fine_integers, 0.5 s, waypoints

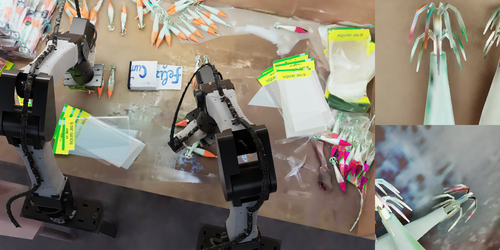R 260 -76 19, -19 16 -97, 66 76 0, 36. L 340 255 18, -1 0 -100, 16 -99 0, 13. Camera -75 -114 1168, 30 6 -95, 21 -98 0
26048,-7574,1876,-10154,-27210,-1297,3563,33989,25522,1823,31303,2501,-193,1346

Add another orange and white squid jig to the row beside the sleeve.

26057,-7589,1871,-10156,-27218,-1287,800,33989,25522,1823,31303,2501,-193,2846
